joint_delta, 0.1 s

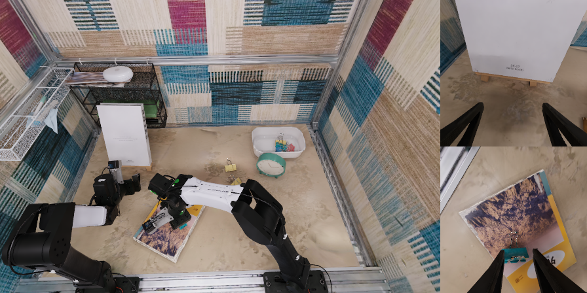R joints 60 121 95 -51 -10 -65, 201 105 71, -6 29 -96, 80 58 13, 43. L joints 1 90 24 39 -1 -4, 391 314 81, 88 3 -47, 6 -100 4, 89. Camera -120 -75 884, 63 0 -77, -3 -100 -2

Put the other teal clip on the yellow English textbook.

R487469523433504526501
